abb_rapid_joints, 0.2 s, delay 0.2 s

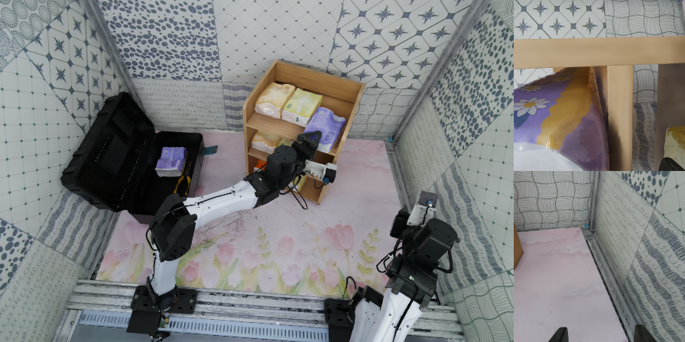R joints -32 29 45 -35 -9 -13, 218 -403 294, 87 -36 -34, -32 -93 17, 45. L joints -52 111 92 17 -15 91, 414 -141 326, 80 -60 -5, -3 4 -100, 80. Camera -138 0 959, 57 4 -82, 7 -100 0
T_ROB_R: MoveAbsJ [-31.7,29.3,45.2,-35.5,-9.0,-12.9], vmax, fine, tool0;
T_ROB_R: g_MoveTo 45.3;
T_ROB_L: MoveAbsJ [-51.9,111.4,92.2,17.4,-15.2,91.2], vmax, fine, tool0;
T_ROB_L: g_MoveTo 80.4;

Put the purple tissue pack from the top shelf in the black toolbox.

T_ROB_R: g_MoveTo 44.8;
T_ROB_L: MoveAbsJ [-54.6,105.1,85.7,15.2,-17.1,91.4], vmax, fine, tool0;
T_ROB_L: g_MoveTo 72.5;
